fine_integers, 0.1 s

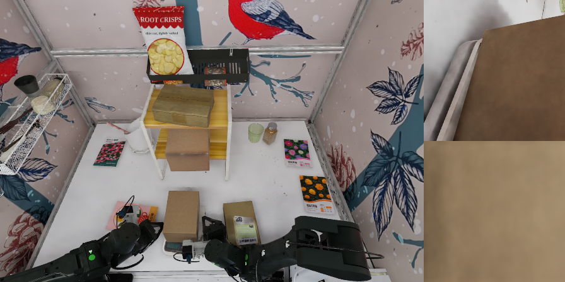R 168 -28 83, 78 48 -40, 44 3 90, 46. L 167 123 86, 65 -52 -55, 22 -57 79, 0. Camera -128 -56 876, 65 0 -76, -1 -100 -1
16846,-2798,8255,13399,18951,13906,4615,16732,12346,8570,21457,6518,6810,0

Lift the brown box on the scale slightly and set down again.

16624,-8,9141,13490,19035,14540,4606,16796,10344,9660,21123,6396,6816,0
